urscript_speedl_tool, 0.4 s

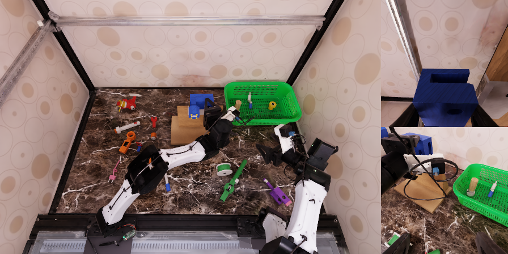R 291 677 360, -52 37 77, 83 2 55, 74. L 73 685 536, -26 0 97, 0 100 0, 56. Camera 912, 0 85 53, 100 0 0

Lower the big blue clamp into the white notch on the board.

speedl(in_tool([0.000, 0.000, 0.000, 0.00, 0.00, 0.00]), a=5) # right
rq_move(45) # right
speedl(in_tool([-0.002, 0.021, -0.001, -0.01, 0.02, 0.00]), a=5) # left
rq_move(215) # left
